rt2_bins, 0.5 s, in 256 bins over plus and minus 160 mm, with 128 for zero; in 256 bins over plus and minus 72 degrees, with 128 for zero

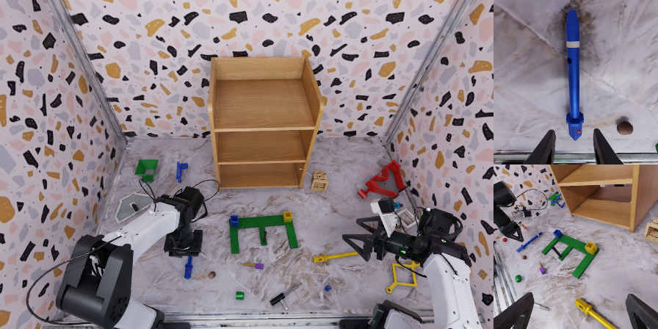R 221 -244 188, 55 73 -40, 65 -68 -34, 90. L 211 227 57, -5 1 -100, -1 -100 -1, 35. Camera -127 69 883, 64 -3 -77, -2 -100 2

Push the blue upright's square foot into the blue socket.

0 128 128 128 128 128 128 0 130 127 103 127 126 127 159
